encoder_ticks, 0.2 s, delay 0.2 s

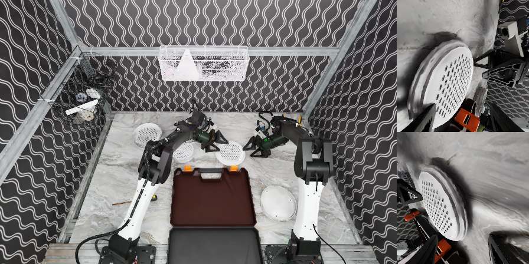R joints -2 133 101 -57 -44 2, 447 -203 35, 3 70 -72, -6 -71 -70, 66. L joints -25 149 126 -37 55 -37, 466 -67 61, -10 -86 -50, -2 -50 87, 70. Camera -123 48 879, 64 0 -77, 0 -100 0
2028,3562,3202,1394,1549,2076,66,1760,3747,3481,1627,2679,1632,70

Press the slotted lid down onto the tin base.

2060,3540,3199,1404,1654,2134,66,1761,3735,3424,1669,2669,1641,70
